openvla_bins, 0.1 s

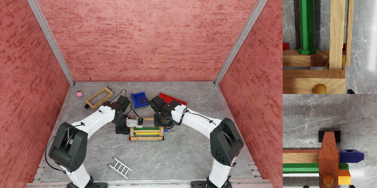R 116 173 880, -2 41 91, 100 -1 3, 43. L -82 208 859, 26 60 76, 4 78 -63, 35. Camera 885, 1 -64 -77

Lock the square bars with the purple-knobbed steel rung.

128 127 127 128 128 128 116 127 127 126 128 128 128 97
